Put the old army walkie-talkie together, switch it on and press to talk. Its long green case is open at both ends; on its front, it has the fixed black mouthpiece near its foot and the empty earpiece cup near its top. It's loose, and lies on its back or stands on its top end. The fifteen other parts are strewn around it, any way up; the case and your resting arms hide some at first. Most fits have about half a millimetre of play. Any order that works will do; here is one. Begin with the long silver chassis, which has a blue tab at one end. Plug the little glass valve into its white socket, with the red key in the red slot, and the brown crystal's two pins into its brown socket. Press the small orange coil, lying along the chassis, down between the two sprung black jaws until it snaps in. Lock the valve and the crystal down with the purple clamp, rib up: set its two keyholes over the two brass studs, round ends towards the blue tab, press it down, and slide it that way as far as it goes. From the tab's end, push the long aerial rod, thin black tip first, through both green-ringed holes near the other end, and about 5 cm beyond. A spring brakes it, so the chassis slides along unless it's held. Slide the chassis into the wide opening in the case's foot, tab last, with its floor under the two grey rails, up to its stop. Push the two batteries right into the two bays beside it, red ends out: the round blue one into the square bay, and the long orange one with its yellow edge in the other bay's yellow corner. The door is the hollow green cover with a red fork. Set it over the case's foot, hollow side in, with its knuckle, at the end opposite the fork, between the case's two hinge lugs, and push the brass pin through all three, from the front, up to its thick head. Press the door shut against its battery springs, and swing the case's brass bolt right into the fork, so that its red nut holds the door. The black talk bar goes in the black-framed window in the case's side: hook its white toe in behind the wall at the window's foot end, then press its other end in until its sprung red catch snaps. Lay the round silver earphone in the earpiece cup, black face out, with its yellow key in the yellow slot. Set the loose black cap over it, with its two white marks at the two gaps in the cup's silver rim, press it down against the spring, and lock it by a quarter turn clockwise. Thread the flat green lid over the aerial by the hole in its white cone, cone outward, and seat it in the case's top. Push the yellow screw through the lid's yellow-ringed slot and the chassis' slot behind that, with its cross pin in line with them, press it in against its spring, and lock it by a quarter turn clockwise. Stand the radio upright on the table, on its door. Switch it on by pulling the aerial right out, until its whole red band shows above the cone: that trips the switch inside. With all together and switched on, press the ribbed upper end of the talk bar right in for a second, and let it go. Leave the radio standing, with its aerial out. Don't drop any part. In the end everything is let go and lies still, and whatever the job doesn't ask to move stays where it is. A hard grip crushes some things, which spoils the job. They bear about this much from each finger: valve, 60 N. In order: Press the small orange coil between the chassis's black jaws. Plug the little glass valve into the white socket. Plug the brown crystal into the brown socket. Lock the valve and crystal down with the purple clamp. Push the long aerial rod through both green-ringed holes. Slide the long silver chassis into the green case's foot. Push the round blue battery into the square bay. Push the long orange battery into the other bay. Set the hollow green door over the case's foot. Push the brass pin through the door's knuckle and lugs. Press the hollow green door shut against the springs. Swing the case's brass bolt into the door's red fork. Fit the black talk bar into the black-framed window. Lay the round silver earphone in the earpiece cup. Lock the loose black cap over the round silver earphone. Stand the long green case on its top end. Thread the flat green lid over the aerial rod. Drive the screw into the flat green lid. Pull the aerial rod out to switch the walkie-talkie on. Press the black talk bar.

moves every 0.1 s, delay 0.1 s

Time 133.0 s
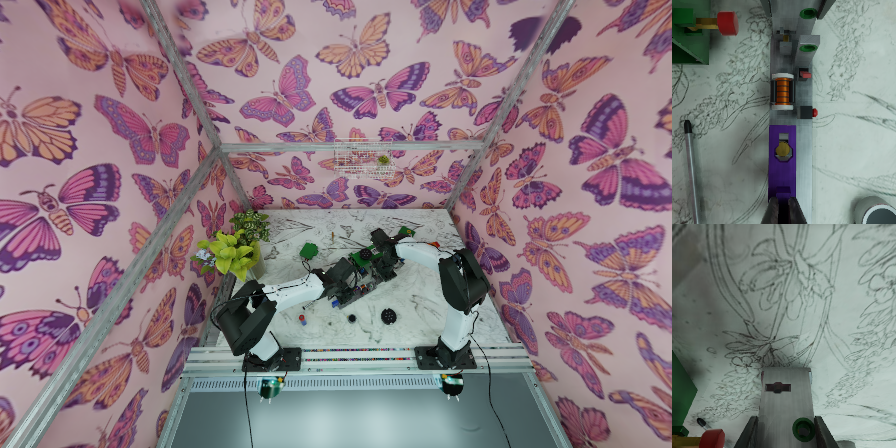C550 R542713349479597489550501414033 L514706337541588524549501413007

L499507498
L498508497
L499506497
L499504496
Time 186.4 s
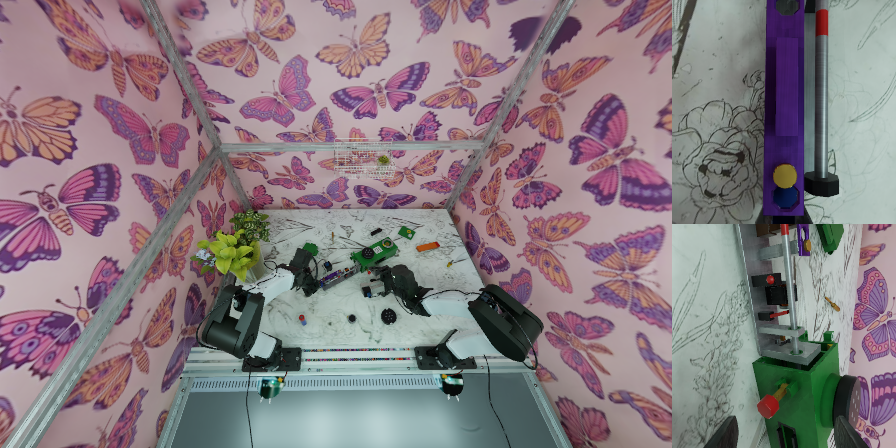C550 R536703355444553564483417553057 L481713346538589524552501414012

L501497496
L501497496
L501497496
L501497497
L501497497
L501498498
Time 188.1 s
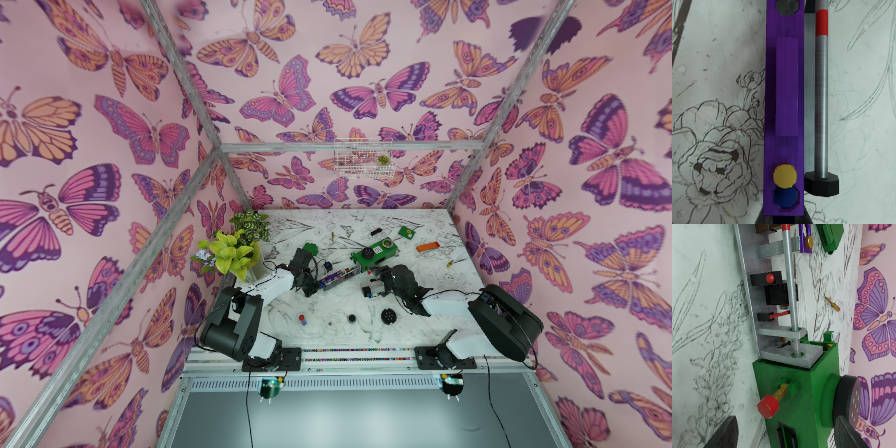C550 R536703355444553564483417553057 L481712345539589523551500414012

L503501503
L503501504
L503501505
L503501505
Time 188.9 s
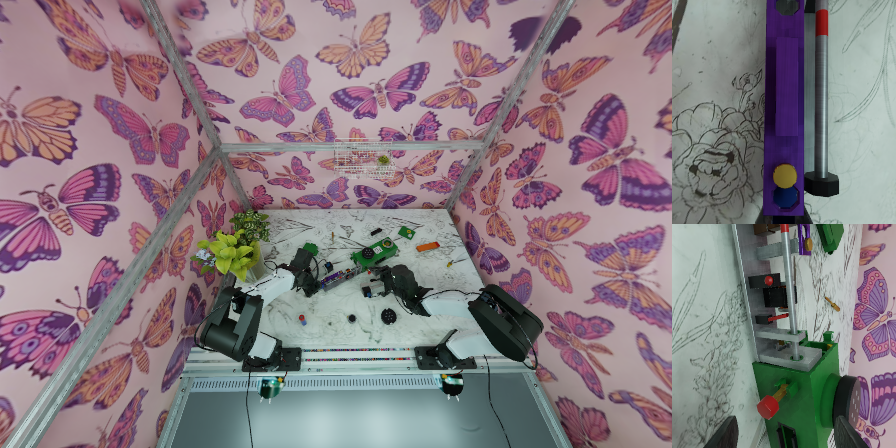C550 R536703355444553564483417553057 L482712345539589522551499414012

L502502505
L501501504
L500501504
L500501503
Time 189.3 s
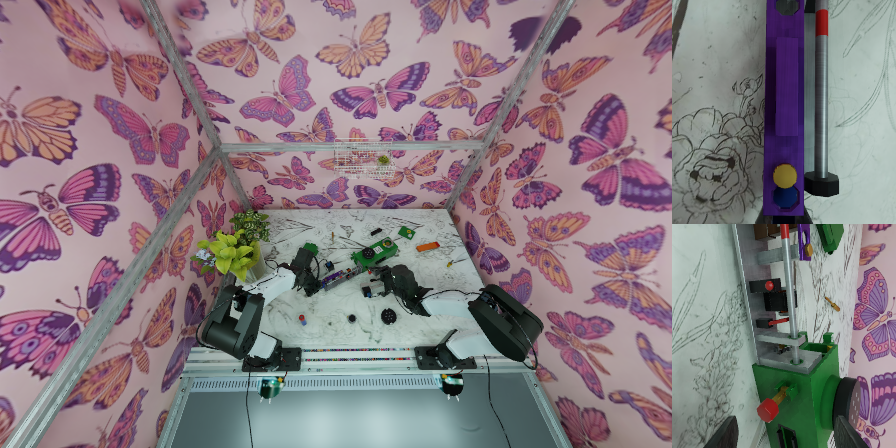C550 R536703355444553564483417553057 L483712345539589522551499414012

L500501503
L499500502
hold
hold
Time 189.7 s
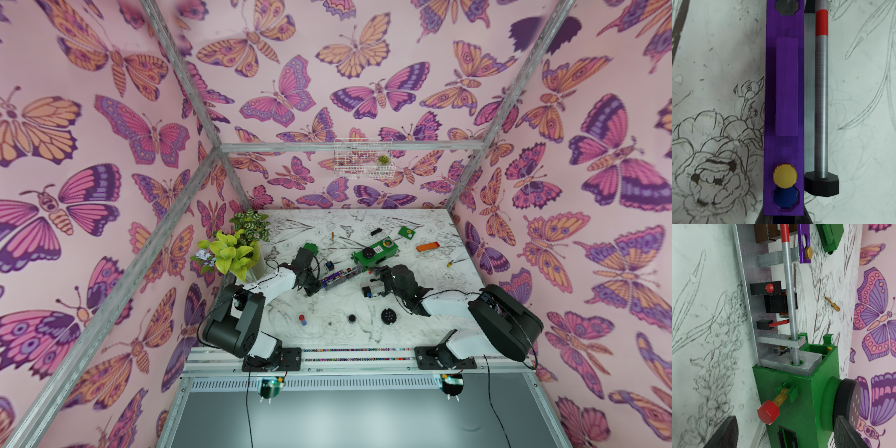C550 R536703355444553564483417553057 L483712346539589522551499414012

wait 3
L498499500500498500490
hold
hold
L499500498
L499500497
L499500498
L499500498
L499500498
L499500498
L499500498
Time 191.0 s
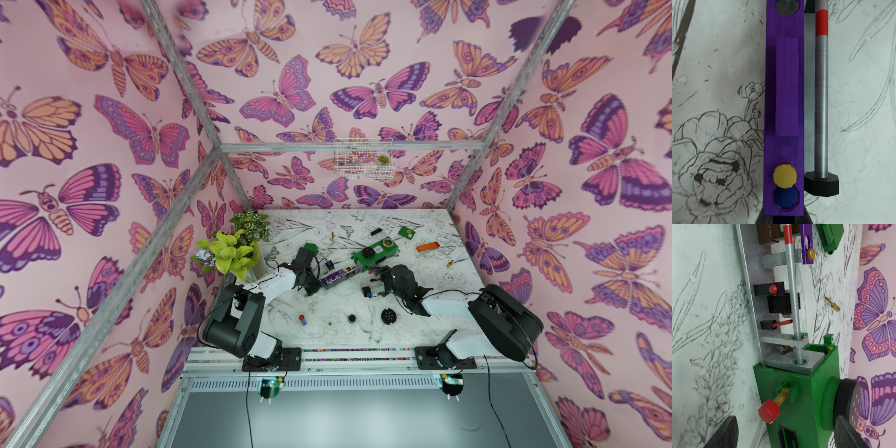C550 R536703355444553564483417553057 L483712346539589523552499414012

L499500498
L499500498
L499500498
L500500497
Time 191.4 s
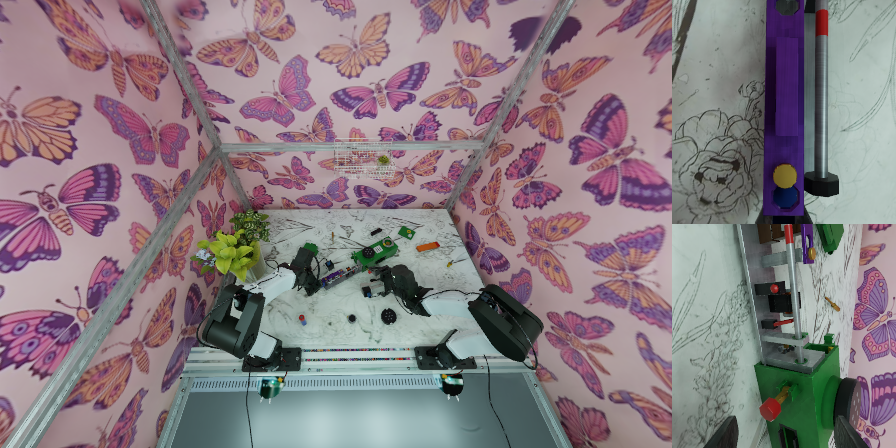C550 R536704355444553564483417553057 L483712346539589523552500415012

L500501498
L501501498
L501501498
L501501498
L501501498
L501501498
L502501496500499500490
L503501494500497500490
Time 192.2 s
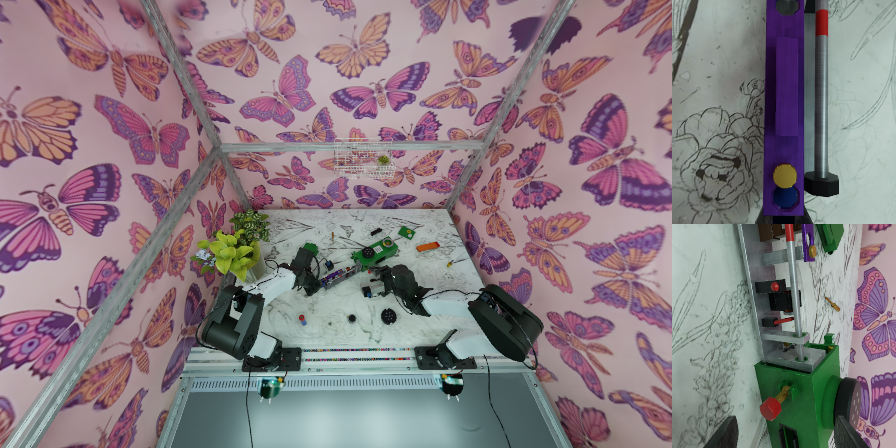C550 R536704355444553564483417553057 L482712346538589524553500415012

L504501492500495500490
L503500493500493500490
L501500498501494501490
L500500501501496501490
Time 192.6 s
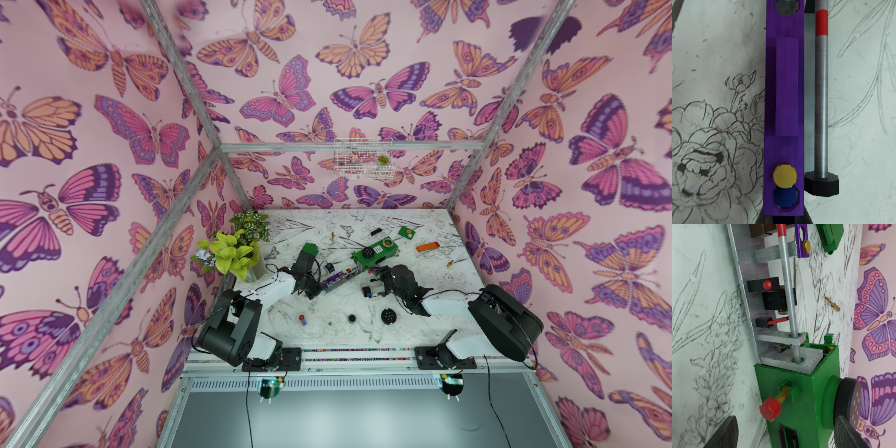C550 R536704355444553564483417553057 L484712342539589524556498417012

L499501504501497501490
L499501505501498501490
L499501505
L500501506
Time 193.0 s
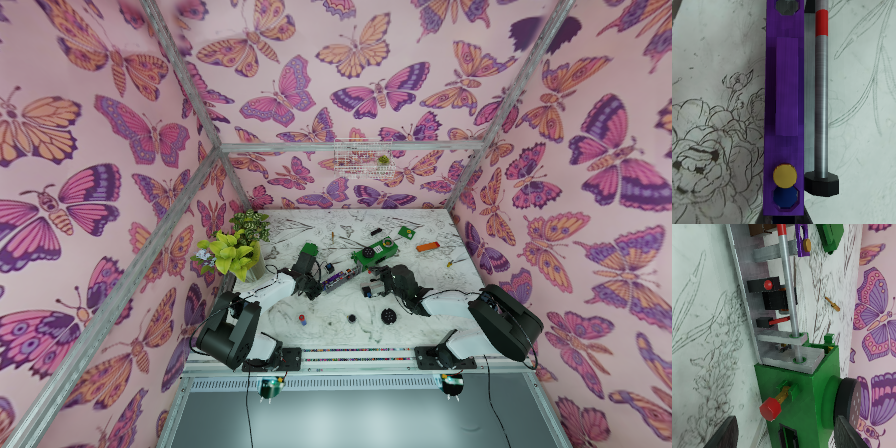C550 R536704355444553564483417553057 L484712342539589525557498418012

L501501506
L502501506
L502501505
L502501505
L502501505
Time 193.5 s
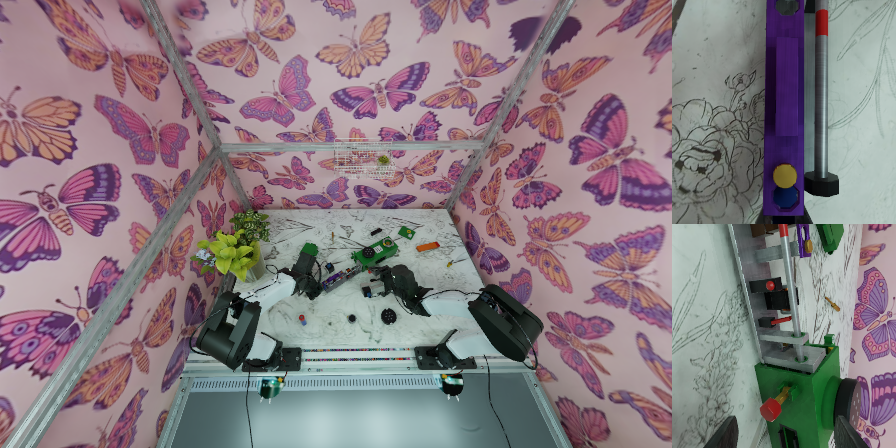C550 R536704355444553564483417553057 L484712343538589525558498418012

L502501505
L501501505
L501500504
L501498503
L500498501
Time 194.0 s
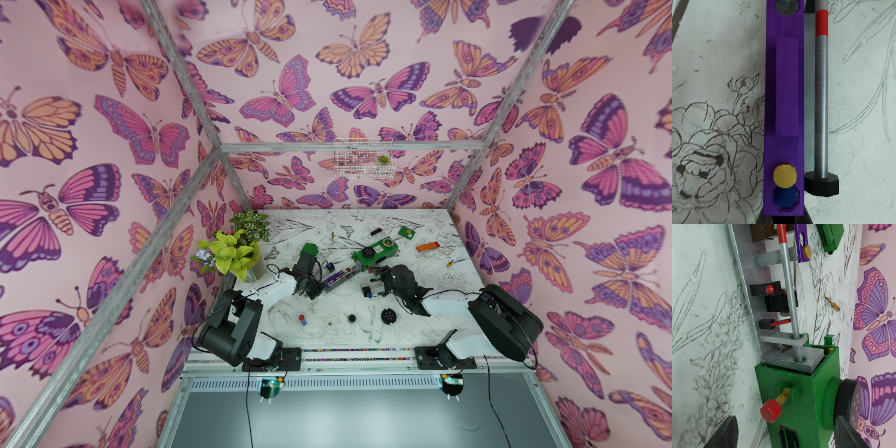C550 R536704355444553564483417553057 L484712344538589526558499419012

hold
hold
hold
L501499499
L501500499
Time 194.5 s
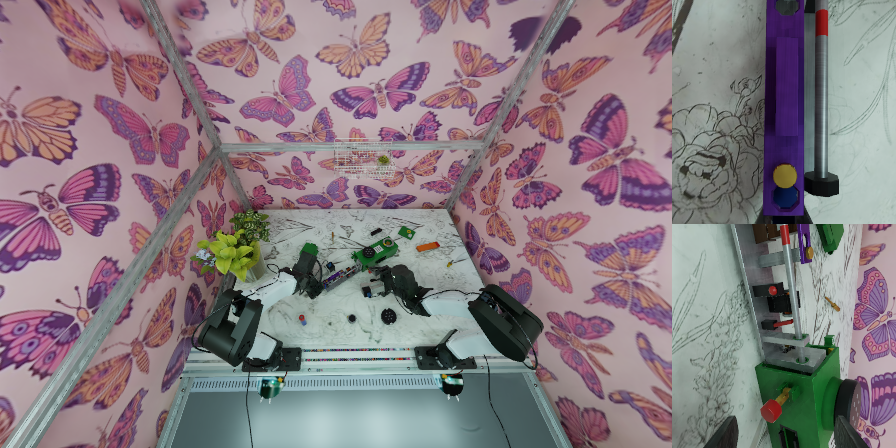C550 R536704355444553564483417553057 L484712344537589526558499419012

L502500499
L502500499
L503501498
L503501498
L503501498
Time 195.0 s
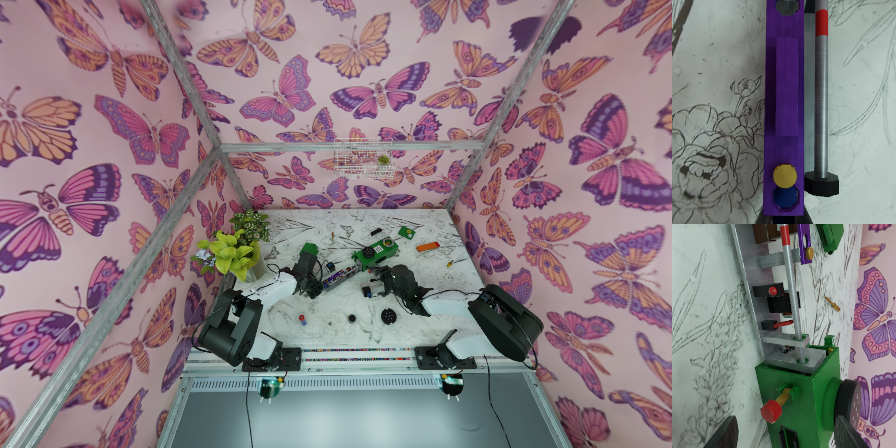C550 R536704355444553564483417553057 L485712344537589526558500418012

L502501498
L502501498
L502501498
L501501498
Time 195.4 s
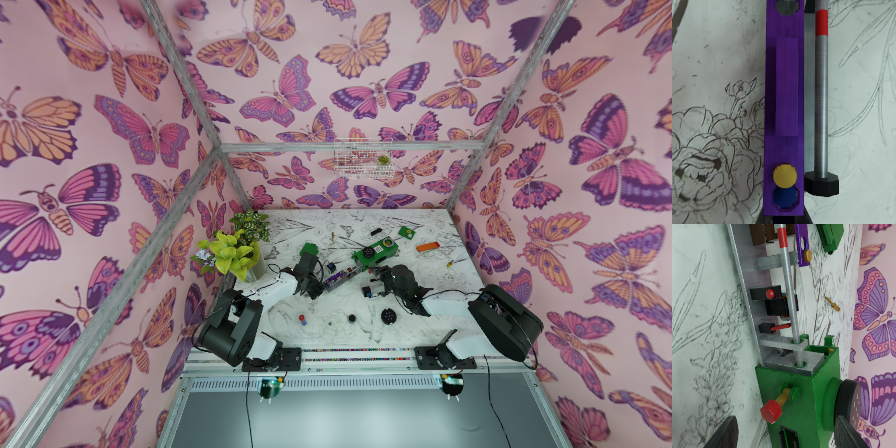C550 R536704355444553564483417553057 L485712343537589526558500418012

L501502498
L500502500
L499503501
L499503502501501499490
L499504503
L499504504
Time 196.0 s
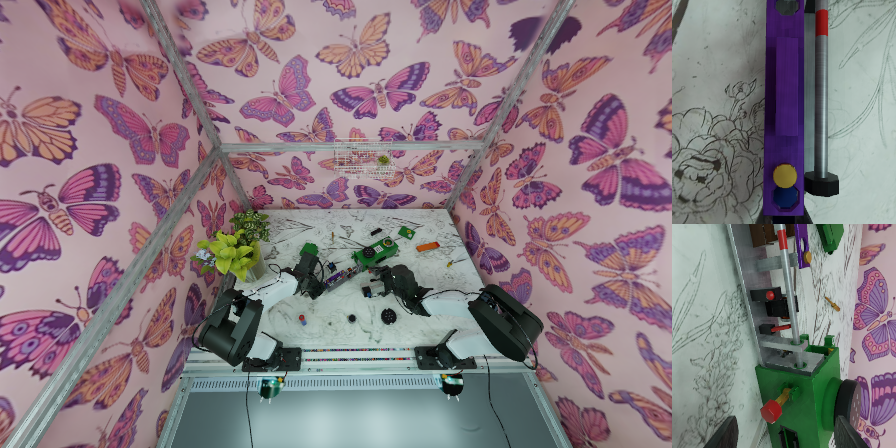C550 R536704355444553564483417553057 L485712344537589526558500418012

L500505504500502499490
L499504503
L499503501
L498502500
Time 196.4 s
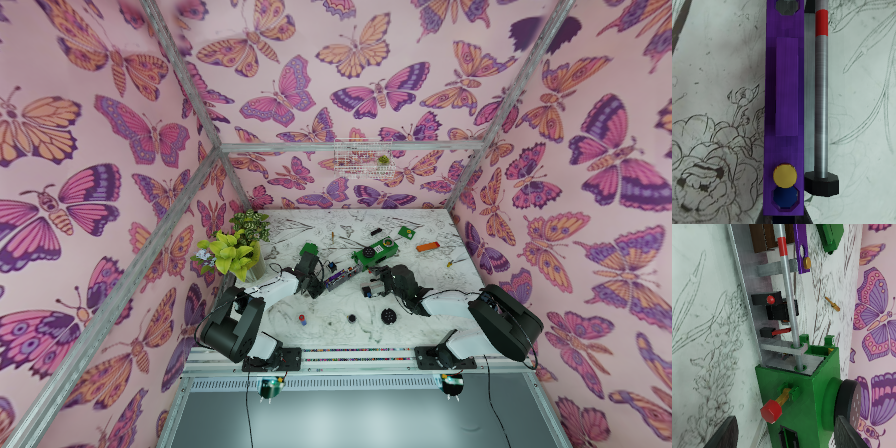C550 R536704355444553564483417553057 L486713345538589527557501418012

L498502499
L498502499
L499502499
L499502499
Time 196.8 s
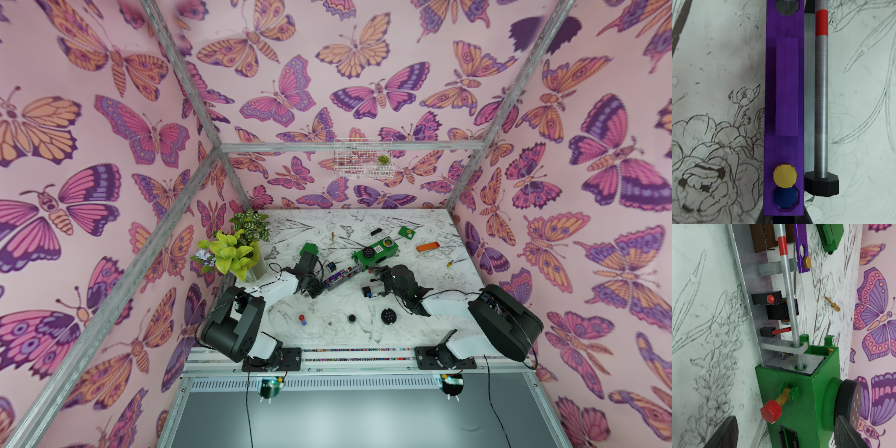C550 R536704355444553564483417553057 L485713345538588526556500417012

hold
hold
L500501498
hold
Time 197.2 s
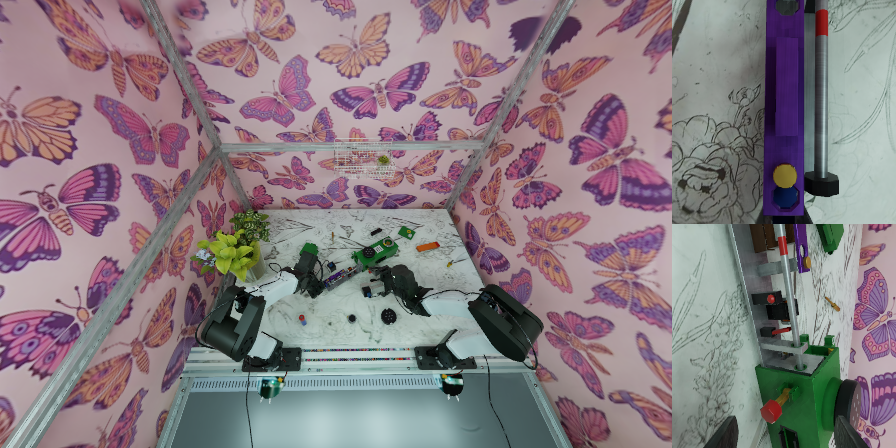C550 R536704355444553564483417553057 L485713345539588526556500417012

L500501498
hold
L499502500500501500490
L499502501
L499503503500502500490
L498503504500503499490
L498503505
L499503504501503500490
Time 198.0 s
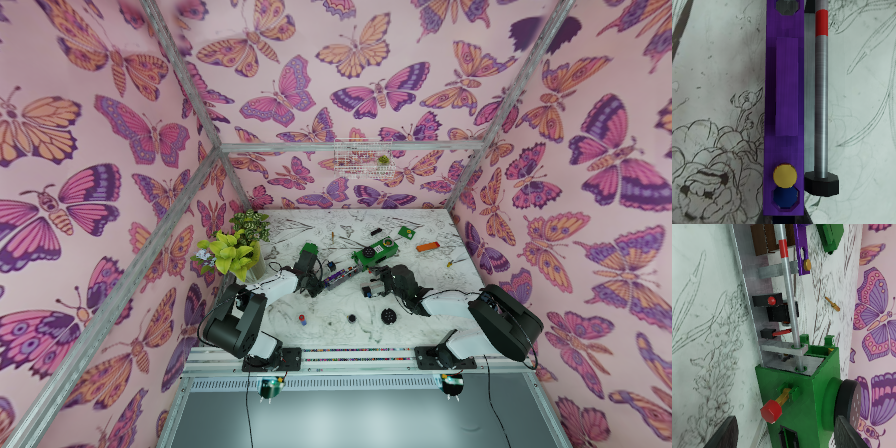C550 R536704355444553564483417553057 L485713346540588526555499416012

L500502504
L501502505501502500490
L502502505
L503502506
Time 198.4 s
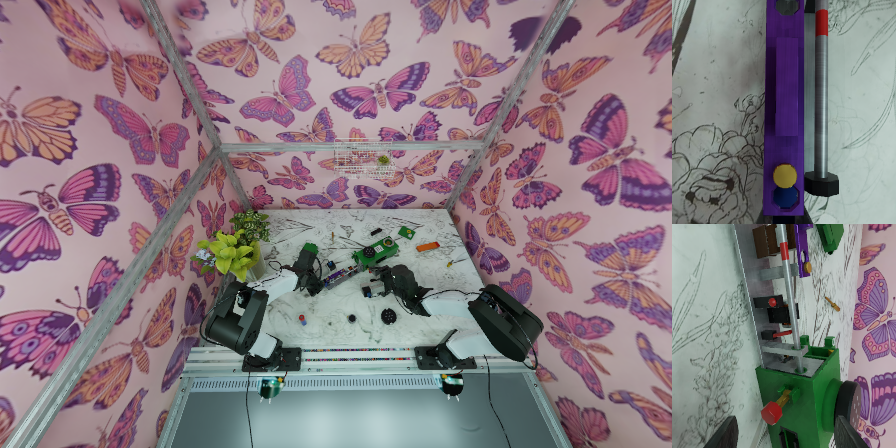C550 R536704355444553564483417553057 L485714348541588525553500415012

L504502505500502500490
L506502504
L504501502
L502501501
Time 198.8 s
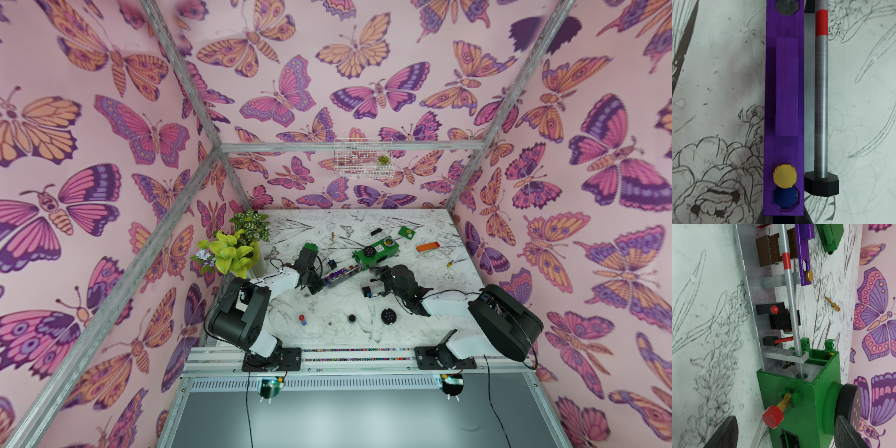C550 R536704355444553564483417553057 L486714349542587525551500414012

hold
hold
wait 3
R503488504497507503535
R505476508494514506535
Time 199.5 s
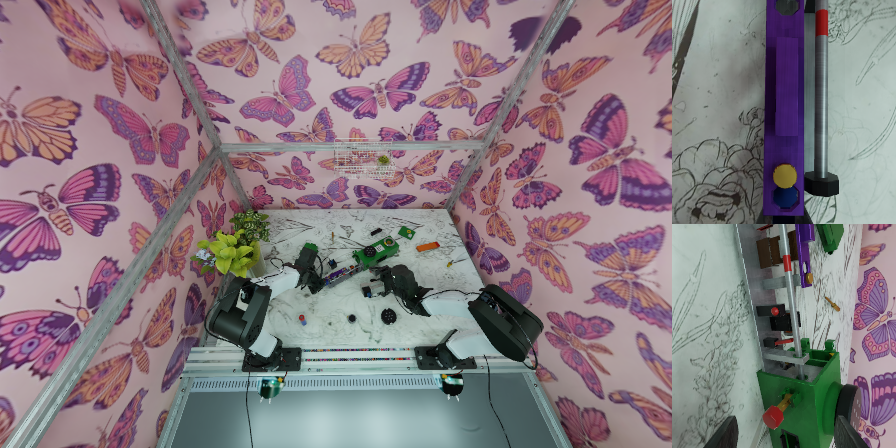C550 R536704355444553563483418554074 L487714349542587525551500414012

R506463512492520509519
R506455514493523511500
R508459512490525510500
R512467509488526509500
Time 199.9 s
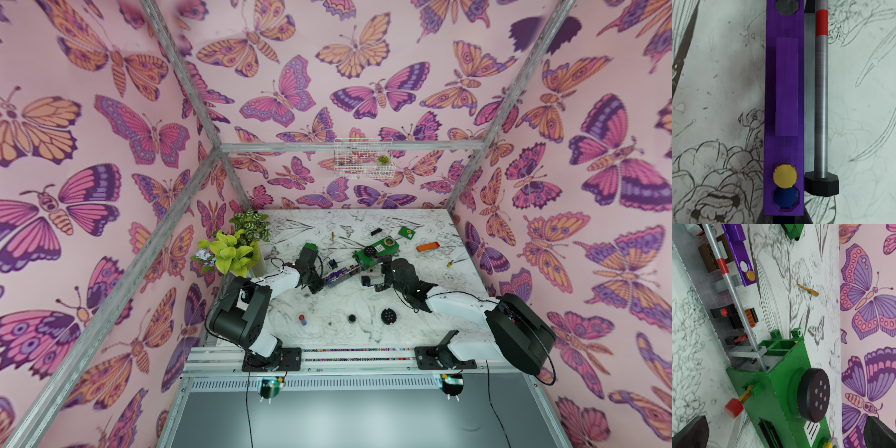C550 R536691359451551570503420560091 L487714349542587525551500414012

R513468509487526508500
R514467509488527509500
R515465508488527509500
R515465507489527509500
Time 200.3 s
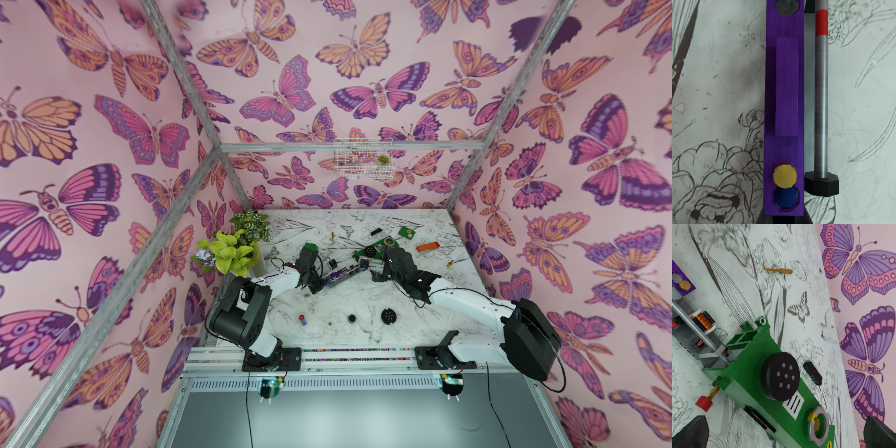C550 R538679364463555575525428565091 L487714349542587525551500414012

R515465507489527509500
R515467506488526509500
R516471507487526508500
R517473507487527508500
